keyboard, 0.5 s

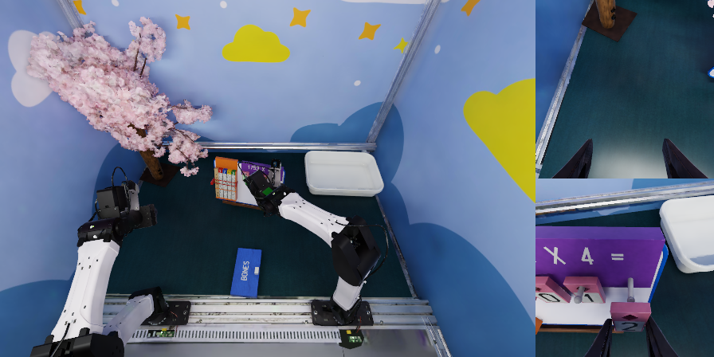R 32 703 530, 16 61 78, 98 1 -20, 28. L -413 682 399, -13 75 65, 98 0 19, 63. Camera 894, 1 78 63, 100 -1 0

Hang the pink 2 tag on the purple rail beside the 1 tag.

R> r1 w1 x28 L> f1 s1
